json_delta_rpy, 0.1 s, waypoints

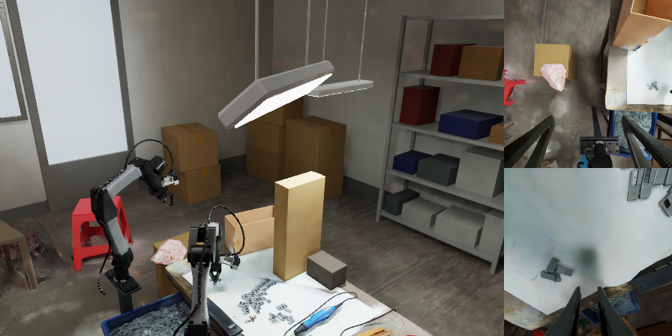R 279 -28 59, 2 -4 -100, -59 -81 3, 24. L 276 354 296, 46 0 -89, -2 -100 -1, 93. Camera -526 -1172 1089, 62 70 -35, 75 -67 0

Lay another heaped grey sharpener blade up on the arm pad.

{"right": {"position": {"x": 12.2, "y": 40.0, "z": 0.1}, "rotation": {"roll": -1.6, "pitch": 1.4, "yaw": -5.9}, "grip": 0.27}}
